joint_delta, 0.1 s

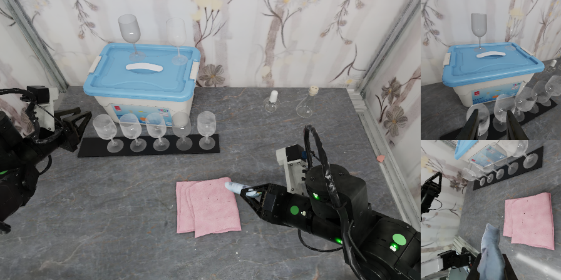R joints 42 51 41 -21 -11 54, 209 -74 220, 50 70 -51, 15 -65 -74, 21. L joints 17 77 42 20 41 7, 406 323 238, 90 -39 -20, -39 -92 5, 32. Camera -6 -2 712, 58 2 -81, 2 -100 -1

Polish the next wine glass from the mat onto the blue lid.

R500500500500500500479 L546480357600513534501
